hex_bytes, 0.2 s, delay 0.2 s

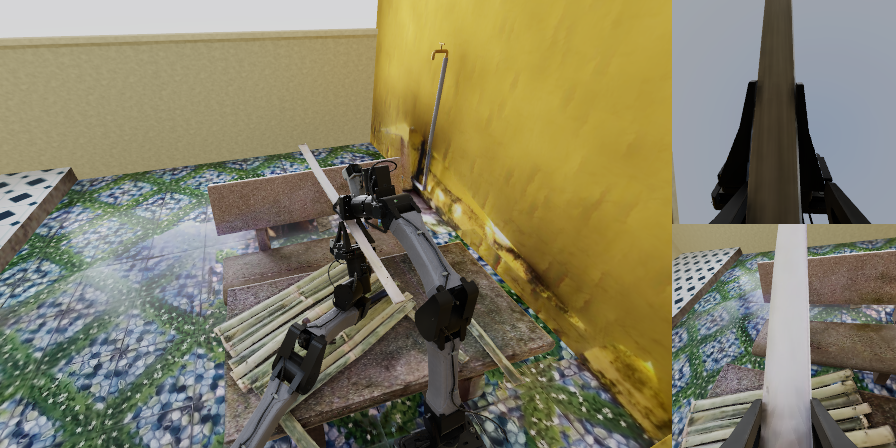R 15 501 777, -55 45 71, 83 20 52, 33. L 40 514 707, -16 -83 54, -84 -17 -51, 52. Camera 901, 0 59 81, 100 0 0

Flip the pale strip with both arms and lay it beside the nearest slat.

8048018007EE80D7E6FFF7F37FE7FA7F580F7FA50C
